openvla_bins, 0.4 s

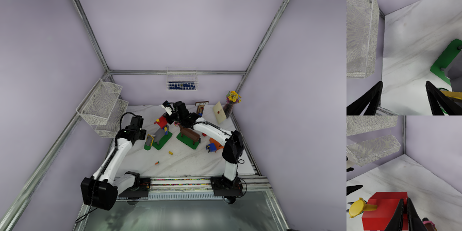R -61 -3 811, -70 -10 71, 60 -61 52, 6. L -264 118 792, -30 6 95, 93 22 28, 85. Camera 892, 1 -63 -77

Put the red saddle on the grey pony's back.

124 143 144 128 128 129 0 128 128 128 128 128 128 228
